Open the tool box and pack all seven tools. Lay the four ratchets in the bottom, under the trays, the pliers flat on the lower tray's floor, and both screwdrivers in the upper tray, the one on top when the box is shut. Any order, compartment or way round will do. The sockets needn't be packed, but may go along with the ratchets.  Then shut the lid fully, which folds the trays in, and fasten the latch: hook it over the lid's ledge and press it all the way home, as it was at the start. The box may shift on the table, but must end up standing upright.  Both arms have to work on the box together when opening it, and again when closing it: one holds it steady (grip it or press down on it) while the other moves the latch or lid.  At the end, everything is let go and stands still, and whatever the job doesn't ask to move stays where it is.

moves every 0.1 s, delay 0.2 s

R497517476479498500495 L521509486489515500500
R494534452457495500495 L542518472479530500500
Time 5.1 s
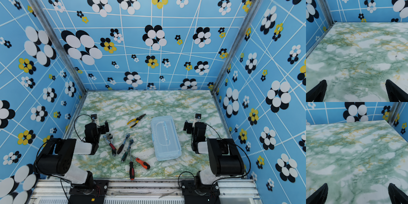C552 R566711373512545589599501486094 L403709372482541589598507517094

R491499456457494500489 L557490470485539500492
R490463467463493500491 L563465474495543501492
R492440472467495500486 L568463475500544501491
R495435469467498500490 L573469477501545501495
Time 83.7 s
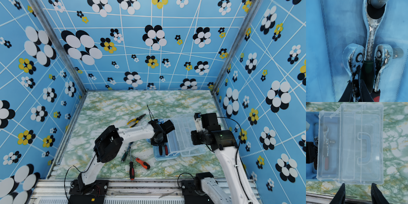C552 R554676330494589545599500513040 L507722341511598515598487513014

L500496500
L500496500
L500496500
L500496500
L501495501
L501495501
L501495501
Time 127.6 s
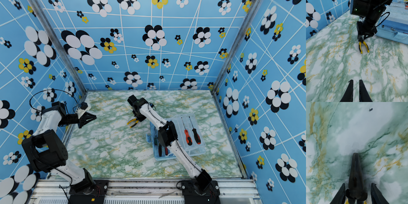C552 R472726392495597525564522426039 L409681364575552541549498413011

R501507504
R501508504
R501507504500500500462
R501507504500501500462
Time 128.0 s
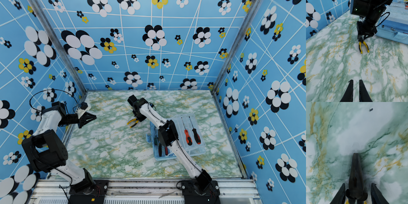C552 R472726392495597525564523426039 L409681364575552541549498413011

R501507503499501500478
R503507501499500500478
R503507501499500499478
R503507501
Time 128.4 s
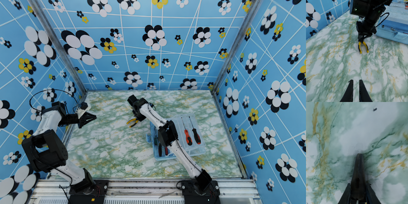C552 R472726393494596526564524427023 L409681364575552541549498413011

R503507501
R503507501
R503506501
R503506501
R502506501
R502506501
R502506500
R502506500
R503506499
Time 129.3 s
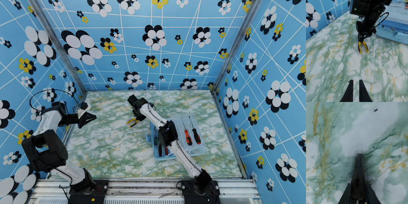C552 R472726393493596526563524426023 L409681364575552541549498413011

R503506499
R503491498500500499490
R504476497501499500490
R505456496503499502490
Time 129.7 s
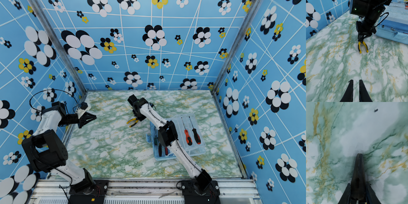C552 R472726393493596526563524426023 L409681364575552541549498413011

R505436496505498503490
R510420489505491501490
R511404483506484501490
R518391477505476499490
R526389473504470498490
R525402484507468499490
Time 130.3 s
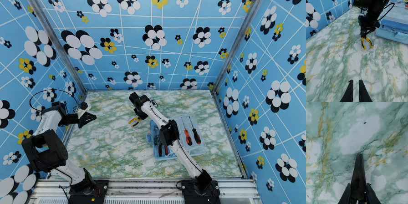C552 R476717390496597524569520431023 L409681364575552541549498413011

R522417496510467500490
R533442482506466498490
R545460462500466494490
R553466448499465494490
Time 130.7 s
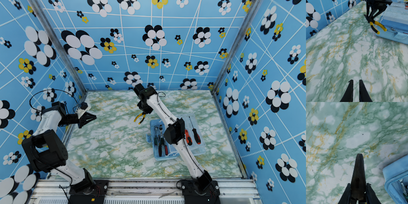C552 R485698388494597523586517452023 L409681364575552541549498413011

R545460459504465499490
R538464472508465502490
R539473471506465501490
R538479473507470501490
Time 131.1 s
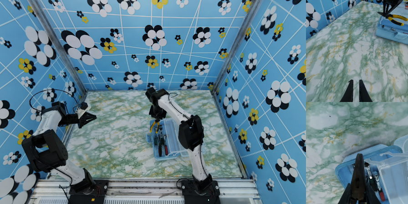C552 R506697371502600510597500478023 L409681364575552541549498413011

R537479477508474503490
R526487483509481504490
R516497487508487504490
R503506492506491504490
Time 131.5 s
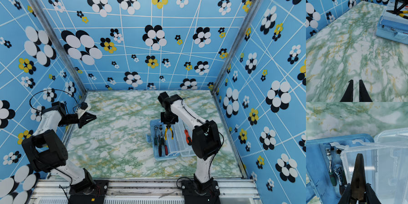C552 R523698361503600508600497502023 L409681364575552541549498413011

R496509496505493504490
R492503500506495505490
R491499502506496505490
R491495501505497505490
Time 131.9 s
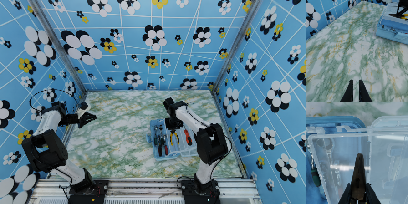C552 R528706356504600507600496509023 L409681364575552541549498413011

R492498499503498504490
R492498499503498504490
R492498499502498504490
R492498499502498504490
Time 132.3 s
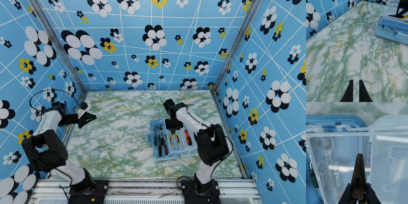C552 R528707356503600509599496510023 L409681364575552541549498413011

R492498499502498503490
R492498499502498503490
R492498499502498503490
R492498499502498503490
R492498499502498503490
R496499492499498502514 L499500504501500501500
R499500485495498500510 L497499507502499501500
R498485489497498501509 L507503505503499501500
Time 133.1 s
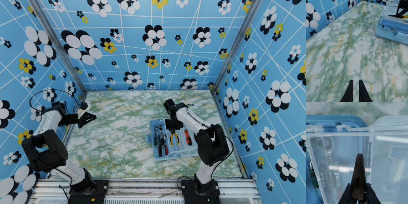C552 R528707356502600509599497510024 L409681364575552541549498413011

R496467496501499501500 L517507501504500501500
R497448499510499503500 L536513490503503501500
R499435499518499505500 L553515482503505501500
R513440471521500504493 L561516479503506501500
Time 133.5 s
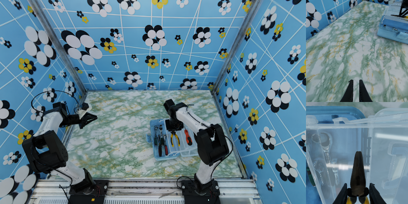C552 R528706355504600507599496510034 L411683364574552542550499413011

R524449447522500503493 L561518479504505501500
R530465431520500503492 L559518483505504501500
R527472434520499503495 L559517485506503500500
R517475452519498505495 L560515486507502500500
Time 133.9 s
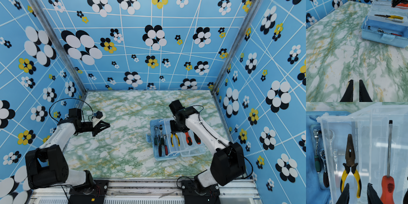C552 R535692345501597524600496509026 L433689352579551533540497408011

R510479464516498505500 L561512487508501499500
R504485480511499504500 L563511487509502498500
R500491490506499502500 L564509487509502497500
R499493496504500502500 L562513481507504497500
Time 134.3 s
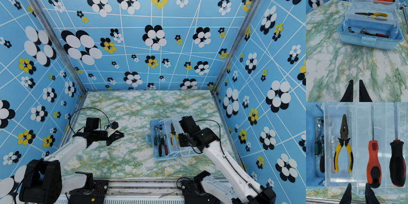C552 R541686329497591541599498511021 L455698340583550524529497404011

R498494498503500502500 L560517476504506497500
R497493497503499502500 L547518479502505499500
R497492498503499502500 L536515484502503499500
R498494498503499502500 L521504499504499498500
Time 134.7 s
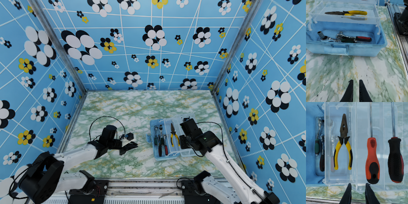C552 R541686328497591542599498511021 L475706326585551510515495401011

R499494499 L511498506505497498500
R499495500 L505495511506496498500
R499498500 L504495509506497498500
L504495508506497498500
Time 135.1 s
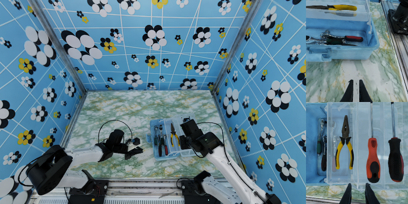C552 R541684327496590544599499511021 L481710322585552506511493401011

L504495508505498498500
L503496506504498498500
L502498504503499499500
L501500502
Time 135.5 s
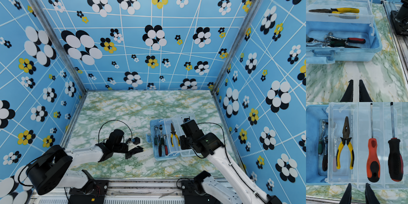C552 R541684327495589545599500512021 L481709324586551509513496401011

hold
hold
hold
hold
